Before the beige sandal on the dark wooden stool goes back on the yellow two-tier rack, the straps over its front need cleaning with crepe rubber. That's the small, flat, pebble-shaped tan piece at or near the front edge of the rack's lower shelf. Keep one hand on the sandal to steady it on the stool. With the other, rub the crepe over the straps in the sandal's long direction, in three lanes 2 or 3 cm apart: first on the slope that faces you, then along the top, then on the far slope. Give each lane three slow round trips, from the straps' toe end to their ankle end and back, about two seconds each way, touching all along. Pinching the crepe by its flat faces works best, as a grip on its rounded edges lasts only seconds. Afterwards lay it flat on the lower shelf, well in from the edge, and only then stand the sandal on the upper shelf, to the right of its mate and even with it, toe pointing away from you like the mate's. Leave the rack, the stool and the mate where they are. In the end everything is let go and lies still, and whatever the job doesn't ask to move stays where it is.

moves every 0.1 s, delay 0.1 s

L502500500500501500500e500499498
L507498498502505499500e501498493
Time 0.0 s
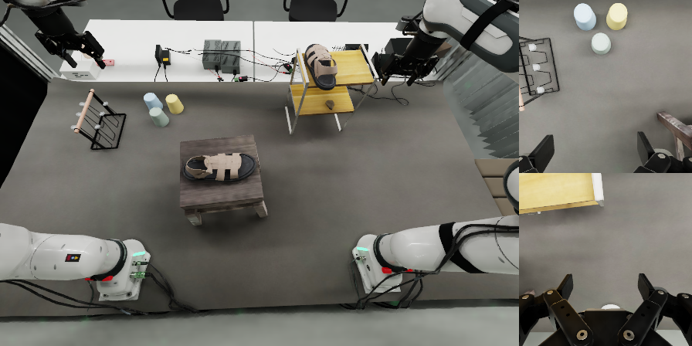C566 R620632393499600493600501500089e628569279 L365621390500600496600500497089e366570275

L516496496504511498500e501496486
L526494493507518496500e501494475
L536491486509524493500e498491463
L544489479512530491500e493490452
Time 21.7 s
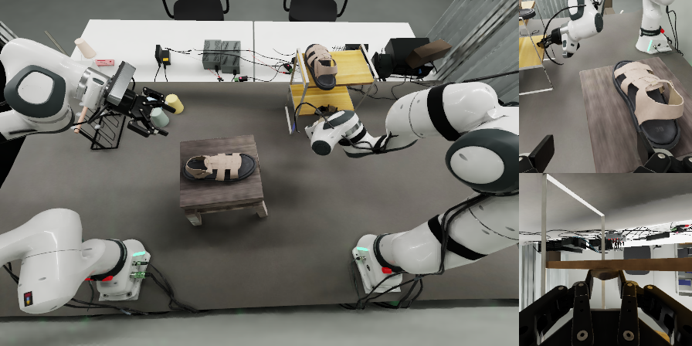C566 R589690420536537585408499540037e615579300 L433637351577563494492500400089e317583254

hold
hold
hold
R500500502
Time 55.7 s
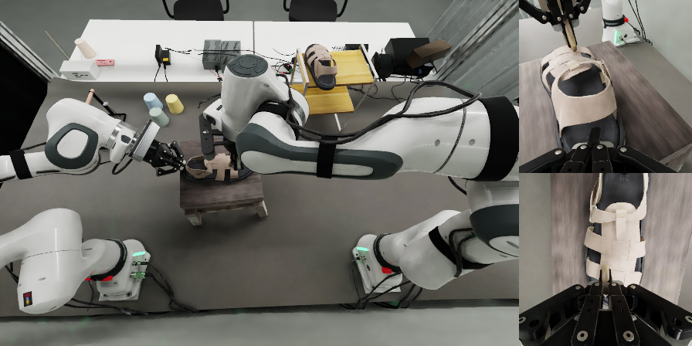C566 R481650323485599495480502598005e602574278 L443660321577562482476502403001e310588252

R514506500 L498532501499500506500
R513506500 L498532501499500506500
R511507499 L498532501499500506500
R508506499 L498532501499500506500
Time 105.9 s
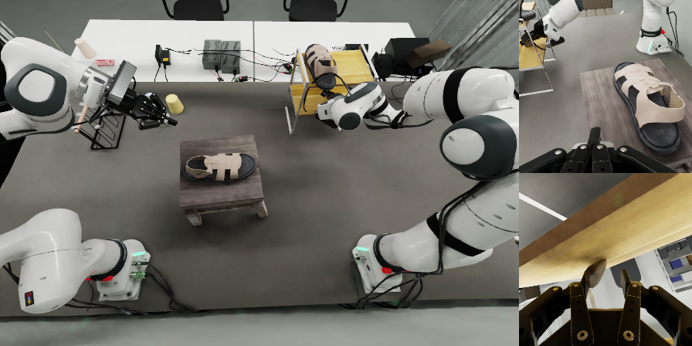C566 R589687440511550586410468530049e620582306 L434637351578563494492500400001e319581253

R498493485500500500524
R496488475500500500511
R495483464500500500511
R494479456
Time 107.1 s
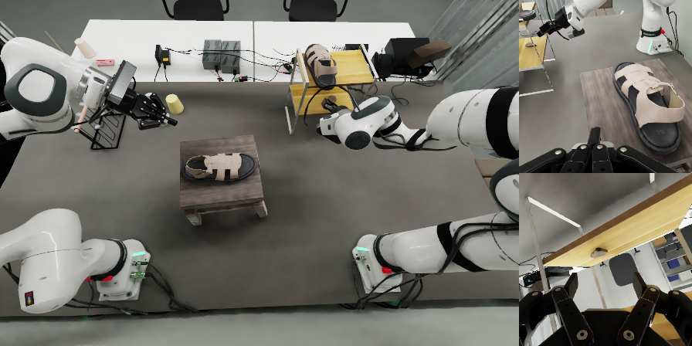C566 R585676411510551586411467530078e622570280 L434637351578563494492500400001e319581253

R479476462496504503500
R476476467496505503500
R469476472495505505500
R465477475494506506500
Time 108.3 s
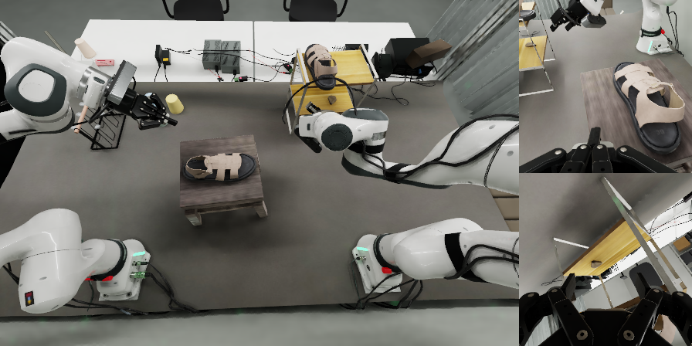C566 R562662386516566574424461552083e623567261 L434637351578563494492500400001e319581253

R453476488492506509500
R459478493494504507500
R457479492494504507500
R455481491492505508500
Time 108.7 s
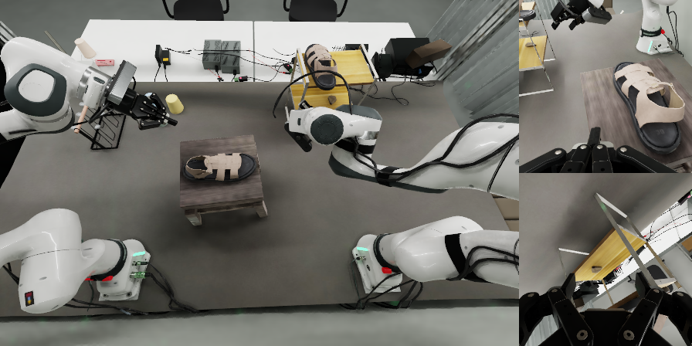C566 R553657381517570569430459559083e622567260 L434637351578563494492500400001e319581253

R449481489490506509500
R455485494492504508500
R451486494492503508500
R449488493491504509500
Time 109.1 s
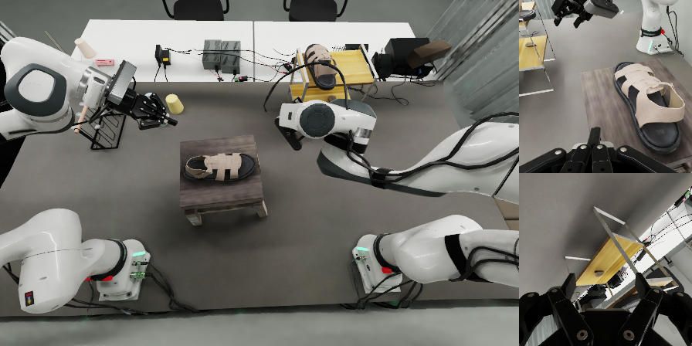C566 R545652375517575564437458566083e622567260 L434637351578563494492500400001e319581253

R444486490489506510500
R451488494491505508500
R449487494491505509500
R446488493490506510500
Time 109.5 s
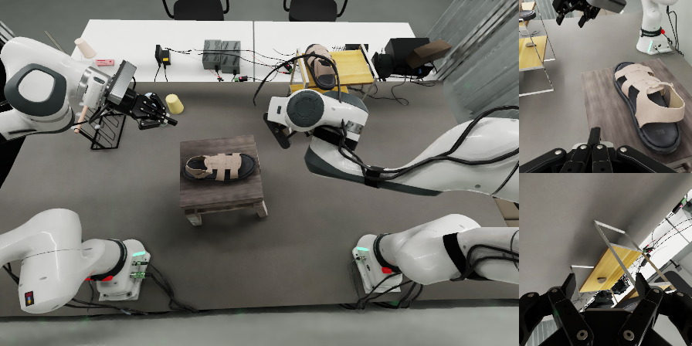C566 R535648370516580558443459571083e619568262 L434637351578563494492500400001e319581253

R442487489489507512500
R450489493491506510500
R448488493491506510505
R447488491490507510505
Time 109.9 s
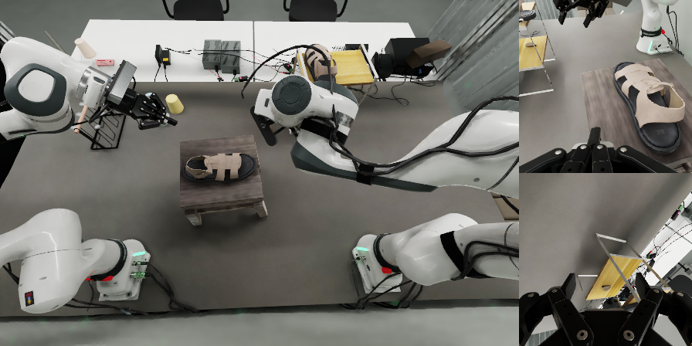C566 R526644366514584552450460577083e616568266 L434637351578563494492500400001e319581253

R442486488489508511505
R449489492490506510500
R447490491490506510500
R446491490489506511500
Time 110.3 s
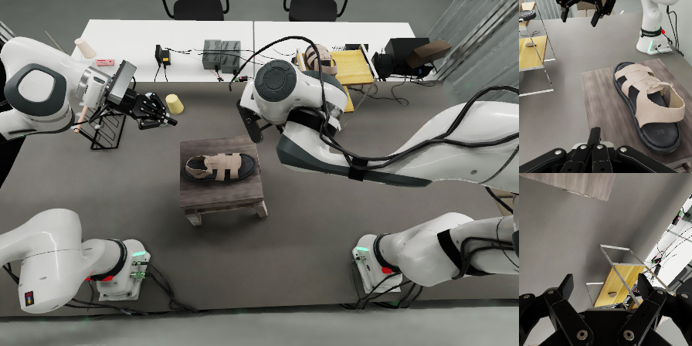C566 R516640361512588546458462583088e612569270 L434637351578563494492500400001e319581253

R442489486489507512500
R451491491490505510500
R450494488490506509500
R448497485490506510500
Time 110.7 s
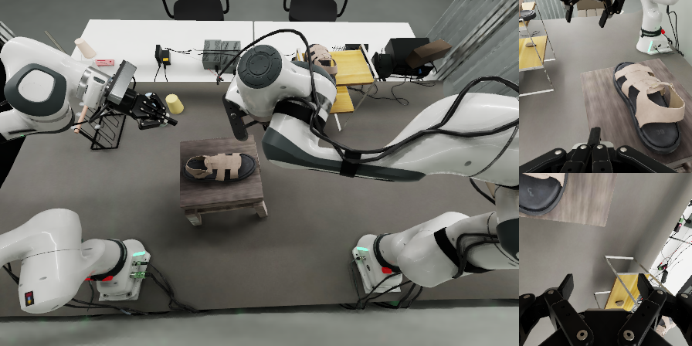C566 R506636355508591540466465587088e608571274 L434637351578563494492500400001e319581253

R443498481489507511500
R451499486490505509500
R452500485490505509500
R450502483490506509500
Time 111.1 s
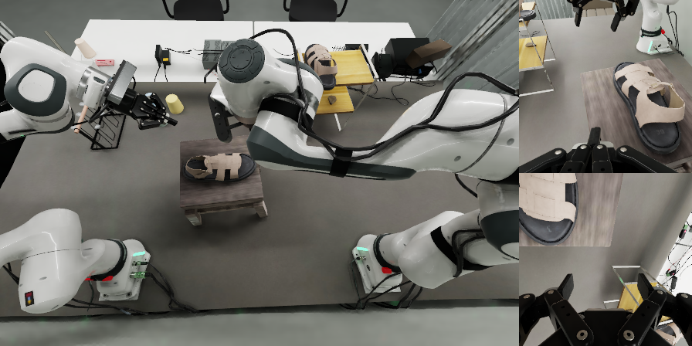C566 R496635349505594535473468591088e604573277 L434637351578563494492500400001e319581253

R446503478489507510500
R453503483491505508500
R452504482490505509500
R451504481490506509500
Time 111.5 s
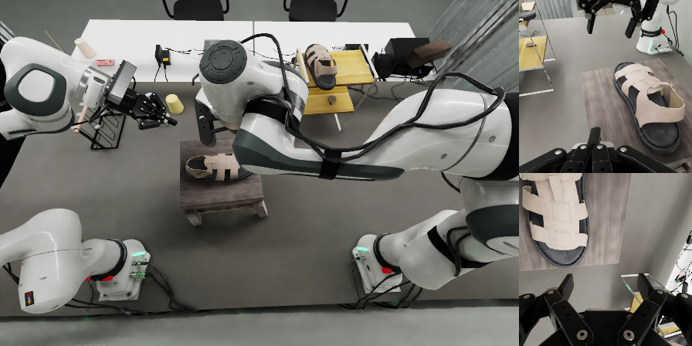C566 R487636342501595530480471593088e599575280 L434637351578563494492500400001e319581253

R447504477489506510500
R455503482490505508500
R453504481490505508500
R451504480490506509500
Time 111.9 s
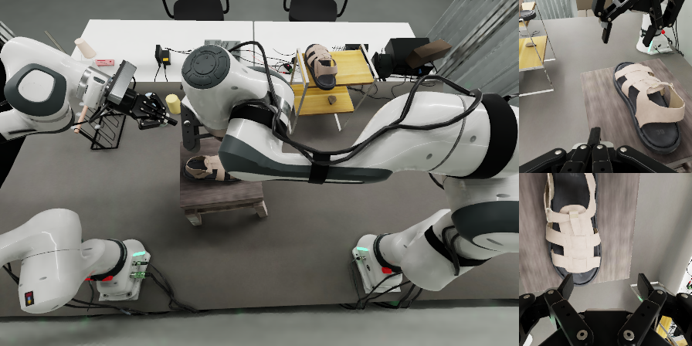C566 R478637334497597525486474596088e595577281 L434637351578563494492500400001e319581253

R449504478489506509500
R455504482490505508500
R458504485490505507500
R461504488491505507500
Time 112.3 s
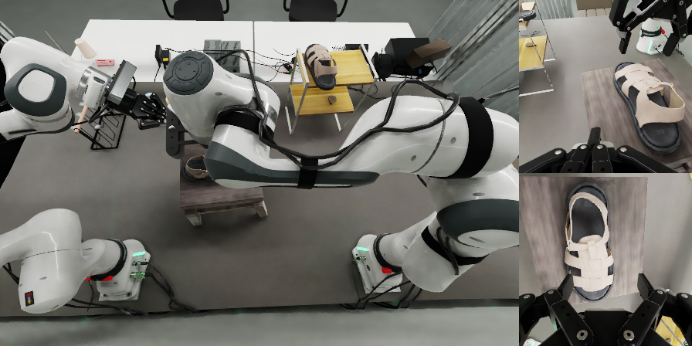C566 R469637327493598521492478597088e590580283 L434637351578563494492500400001e319581253

R464504489491504507500
R467504490492503506500
R470503492492503506500
R472503494493503505500
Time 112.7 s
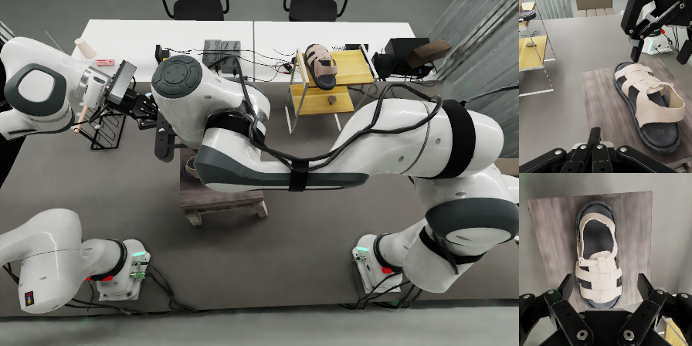C566 R463638323491598518495481598088e587582284 L434637351578563494492500400001e319581253

R476502497493502505500
R477503497493502505500
R477503497493502504500
R476503496494502505500
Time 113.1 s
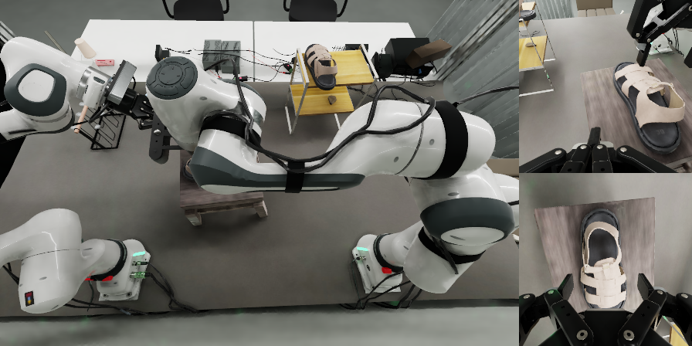C566 R461638321489598517497483598088e585583284 L434637351578563494492500400001e319581253

R475503495494502505500
R478504497494502504500
R479503500494502504500
R481503502494501504500
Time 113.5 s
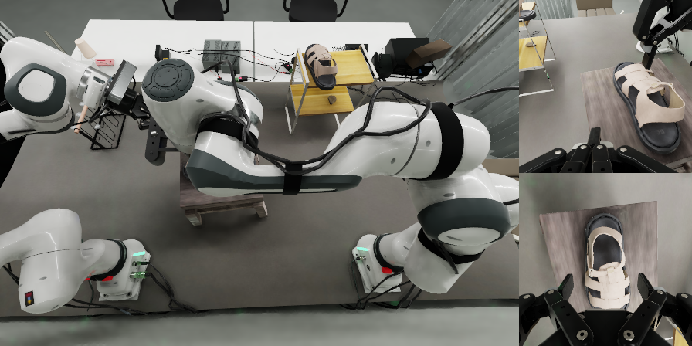C566 R459638320489598516498484599088e584584284 L434637351578563494492500400001e319581253

R483503503494501504500
R484503502495501503500
R484503502495501503500
R485502503496501503500
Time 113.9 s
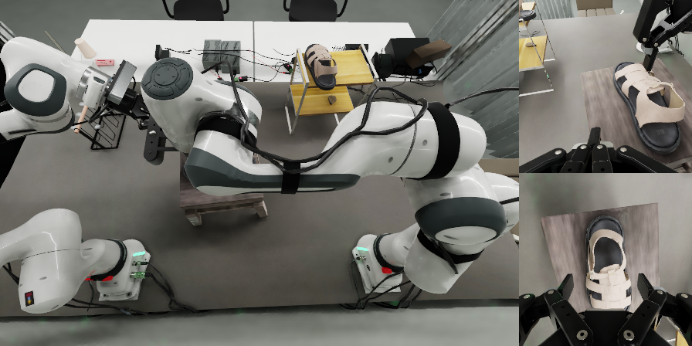C566 R458638319488598514499485599088e583585284 L434637351578563494492500400001e319581253

R488500503497501503500
R492497502
R496495501
R499495500
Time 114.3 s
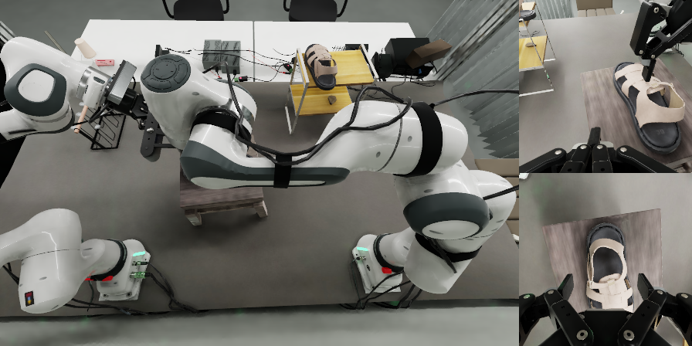C566 R455640320486598511500489599088e581588286 L434637351578563494492500400001e319581253

R501496499
R502499500
R503500500
R503500501
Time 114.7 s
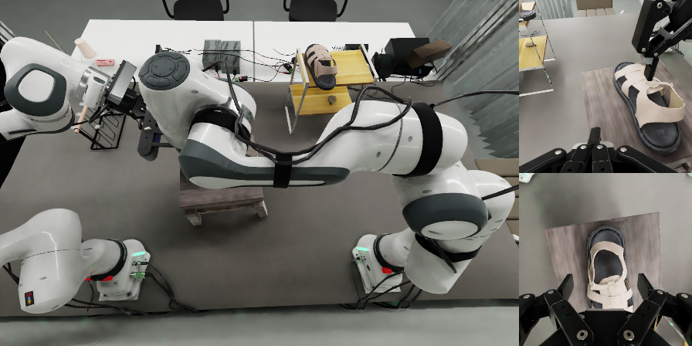C566 R454638320485598511500489599088e580588286 L434637351578563494492500400001e319581253

R503500501
R503500501
R503500501
R503500501
R503500501
R503500501
R503500501
R503501500
R502501500
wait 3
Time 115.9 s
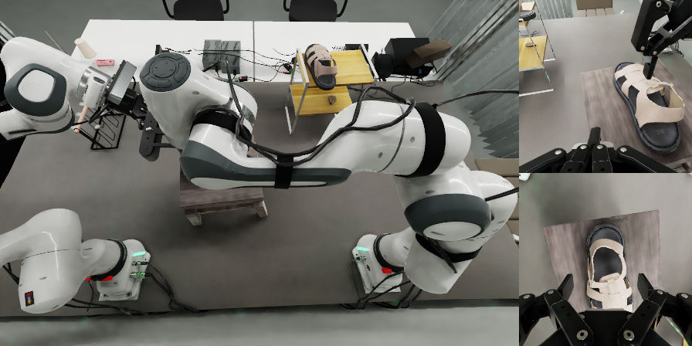C566 R455639320486598511500489599088e581587286 L434637351578563494492500400001e319581253

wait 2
R499503501500500499500
R499506501
R498515502500500496500
R496523502501500493500
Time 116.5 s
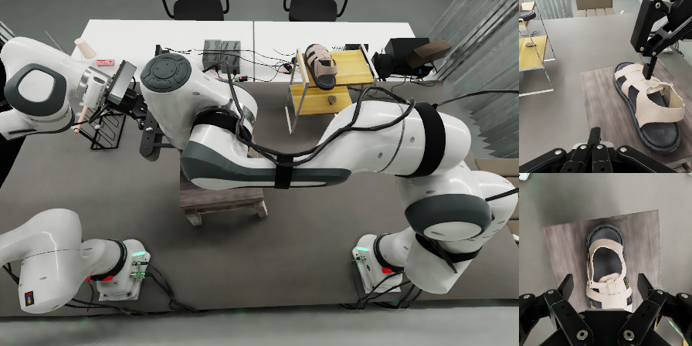C566 R455639320486598512500488599088e581587286 L434637351578563494492500400001e319581253

R493532503501500491500
R489538504502500491500
R485537506502500492500
R484534507502500494500
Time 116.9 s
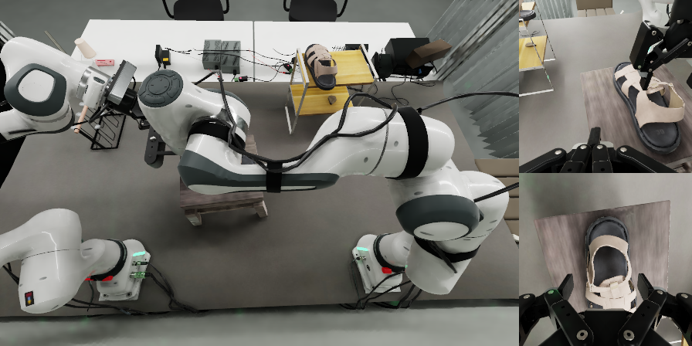C566 R456647320493599512499488599088e578590286 L434637351578563494492500400001e319581253

R485527507501501496500
R487521507
R489514506
R490509505
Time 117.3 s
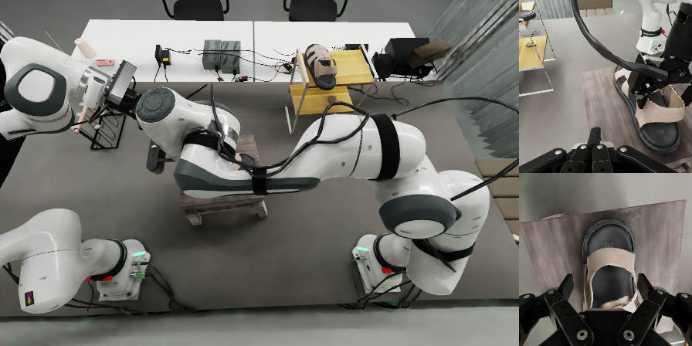C566 R454656321497599512498488599088e574594287 L434637351578563494492500400001e319581253

R491506504
R490504503
R490504503502500500460
R490504503502500500460
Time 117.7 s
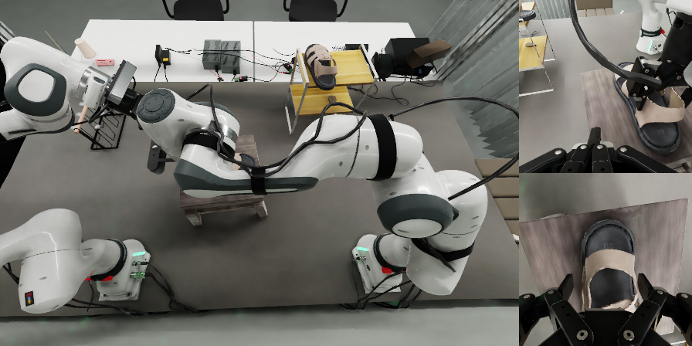C566 R454657321497599512498488599088e573595287 L434637351578563494492500400001e319581253

R490504503502500500460
R491506498500500499473
R491506498500500499474
R491506498499500500474
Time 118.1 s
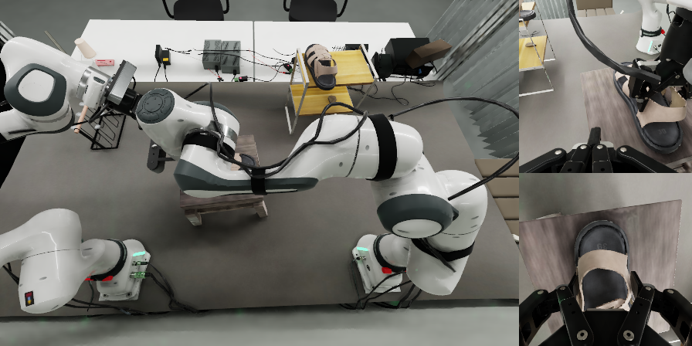C566 R454656322497599514498486599070e573595287 L434637351578563494492500400001e319581253

R491506498499500500475
R491506498
R491506498
R491506498
R491506498
R492504498
R492502498
R494497499
R496492499
R501484501
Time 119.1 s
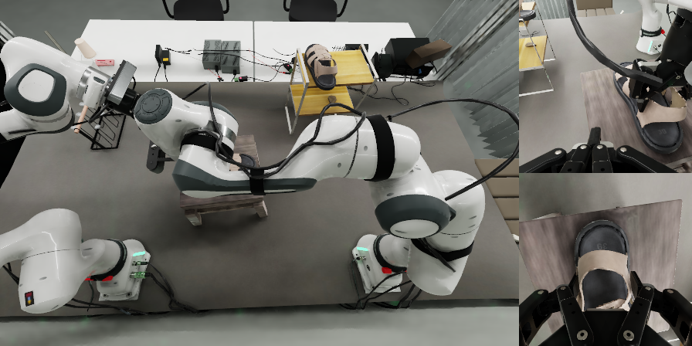C566 R453656322498599514498486599070e572596287 L434637351578563494492500400001e319581253

R506476502
R512471504
R516467505
R518469504
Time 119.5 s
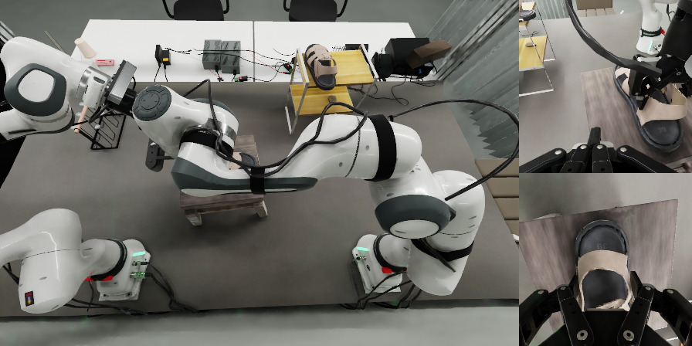C566 R454654323498599514499486599070e573595287 L434637351578563494492500400001e319581253

R517473503
R514479500
R512485498
R510489497
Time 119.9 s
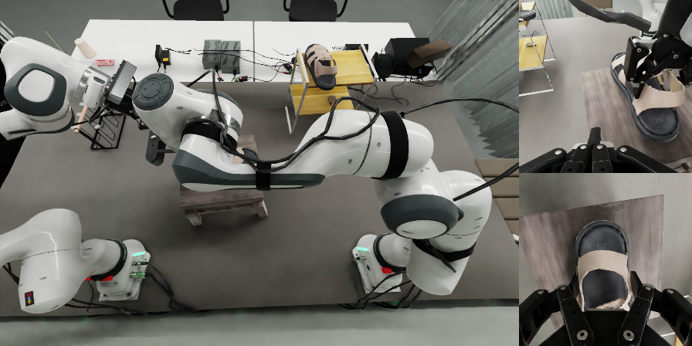C566 R456649325498599515500485599070e574594287 L434637351578563494492500400001e319581253

R510490496
R510490496
R510489497
R509490498
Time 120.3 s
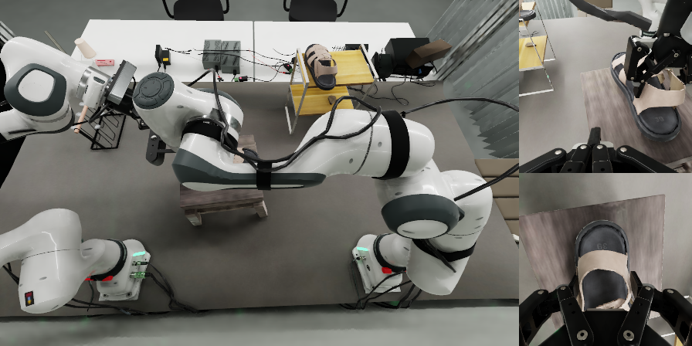C566 R456649324498599514499486599070e575593287 L434637351578563494492500400001e319581253

R507492499
R504496499
R502500499
R499502499
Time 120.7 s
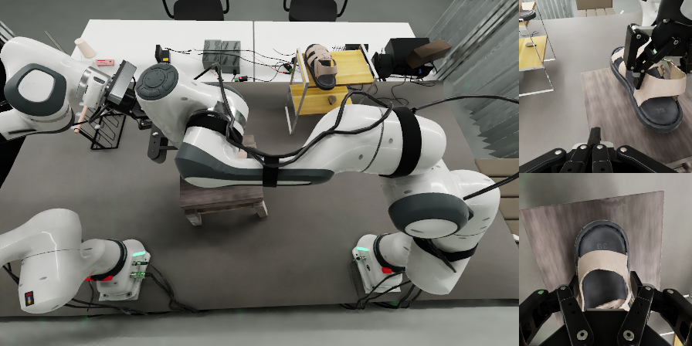C566 R459646324497599513498487599070e577591287 L434637351578563494492500400001e319581253

R498502500
R497501501
R497500501
R497500501
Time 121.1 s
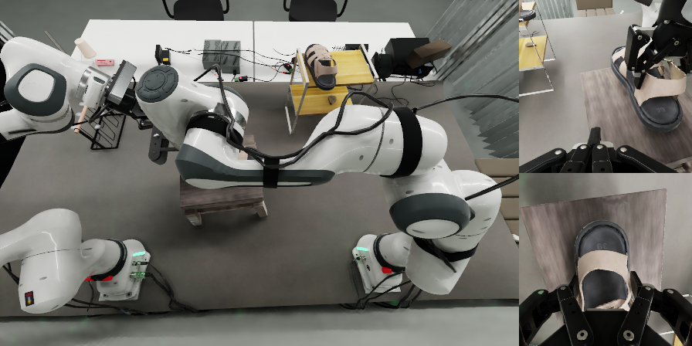C566 R459646324498599513498487599070e577591287 L434637351578563494492500400001e319581253

R497500501
R497500501
R497500501
R497500501
R497500501
R497500501
R498500501
R498500501
R498500501
hold
R502500502
R506499504
R517498507500497500490
R528497509500495500490
R541495511500493499490
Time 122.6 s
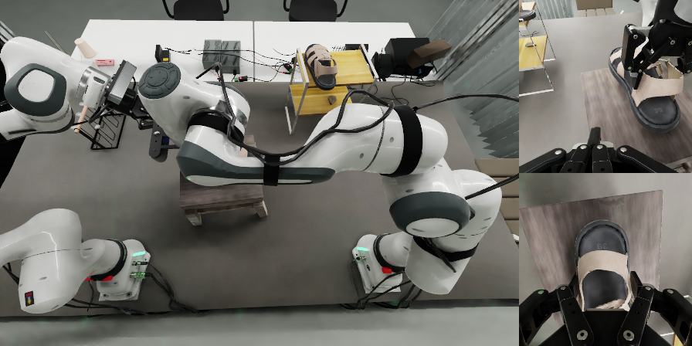C566 R459646326497599513498487599070e578590287 L434637351578563494492500400001e319581253

R553493511501492499490
R554493508502493498490
R557493507502492498490
R559495506502492498490
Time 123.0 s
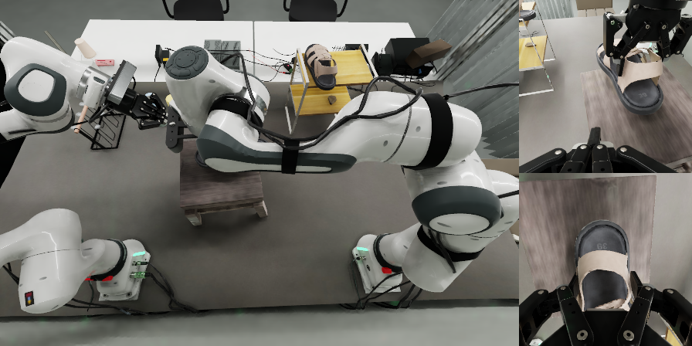C566 R468644331495599511491488599070e587584287 L434637351578563494492500400001e319581253

R560496507502491498490
R549498504502493498490
R550498505502493499490
R551497505502493499490
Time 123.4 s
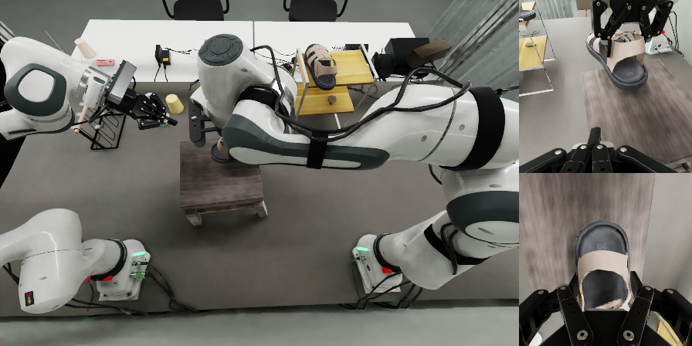C566 R481642335495599511484488598070e597577283 L434637351578563494492500400001e319581253

R555496508502492499490
R547497506502494499490
R549496507502494499490
R551496507502493499490
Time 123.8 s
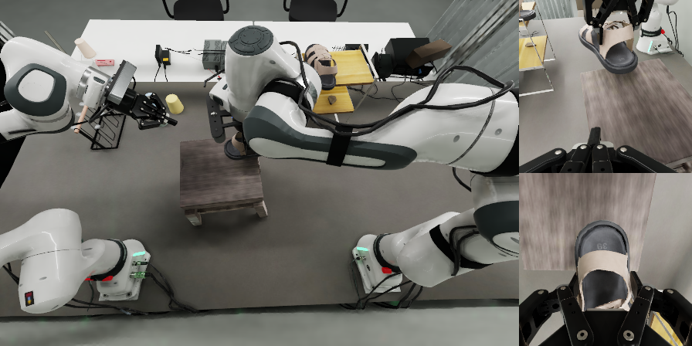C566 R492640339494599511477488597070e604573279 L434637351578563494492500400001e319581253

R555495510502492499490
R547496508502494500490
R548495508503494500490
R549495507502493500490
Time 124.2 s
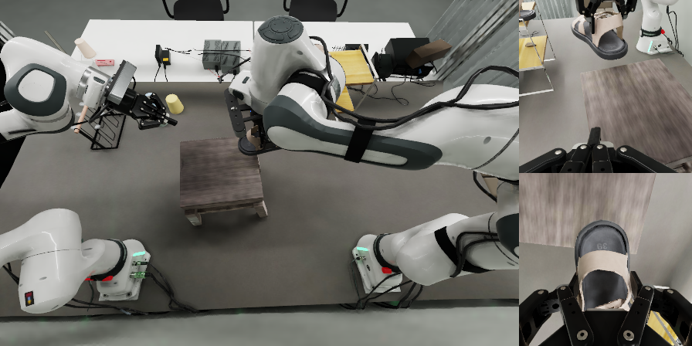C566 R503639343493599510471488595070e610570273 L434637351578563494492500400001e319581253

R554495508502492500490
R545496506502494500490
R547495507502494500490
R548495507502493500490
